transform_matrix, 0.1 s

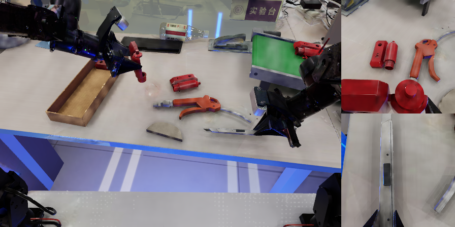R 228 -223 33, 5 57 -82, 100 -8 1, 15. L 365 101 162, 33 -78 -52, -92 -39 0, 68. Camera -143 -15 491, 69 3 -73, 2 -100 -2
right matrix: 0.056 0.997 0.055 0.228 0.816 -0.078 0.572 -0.223 0.575 0.013 -0.818 0.033; gripper: 0.015
left matrix: 0.201 -0.922 0.330 0.365 -0.485 -0.387 -0.785 0.101 0.851 -0.002 -0.525 0.162; gripper: 0.068

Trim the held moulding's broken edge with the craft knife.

right matrix: 0.055 0.998 0.044 0.225 0.814 -0.070 0.576 -0.222 0.578 0.004 -0.816 0.013; gripper: 0.000
left matrix: 0.202 -0.923 0.329 0.365 -0.485 -0.386 -0.785 0.101 0.851 -0.001 -0.525 0.162; gripper: 0.028
